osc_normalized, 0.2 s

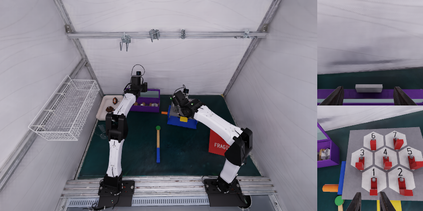R 406 -89 254, 71 -10 -69, -23 -97 -10, 25. L 657 192 233, 89 -8 -45, -9 -100 0, 61. Camera -133 64 887, 66 -1 -75, -2 -100 0

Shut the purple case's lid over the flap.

[0.000, 0.000, 0.000, 0.000, 0.000, 0.000, 0.46, 0.000, 0.000, 0.000, 0.000, 0.000, 0.000, -0.34]
